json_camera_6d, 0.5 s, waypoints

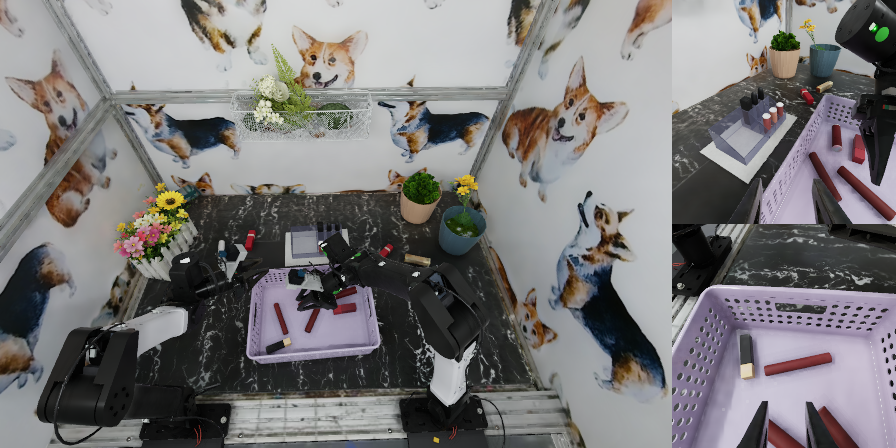R -93 211 843, -76 56 32, -24 -70 67, 25. L -201 112 844, 82 -29 50, 56 63 -55, 35. Camera 889, 0 -64 -77
{"right": {"position": [-0.093, 0.211, 0.843], "rotation": [-0.602, -0.432, -0.672, -0.242, -0.703, 0.669], "gripper": 0.025}, "left": {"position": [-0.201, 0.112, 0.844], "rotation": [0.151, -0.723, -0.674, 0.556, 0.625, -0.547], "gripper": 0.035}}

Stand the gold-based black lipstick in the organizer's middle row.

{"right": {"position": [-0.108, 0.266, 0.829], "rotation": [-0.678, -0.321, -0.662, -0.354, -0.646, 0.676], "gripper": 0.025}, "left": {"position": [-0.200, 0.112, 0.844], "rotation": [0.152, -0.724, -0.673, 0.557, 0.625, -0.546], "gripper": 0.035}}
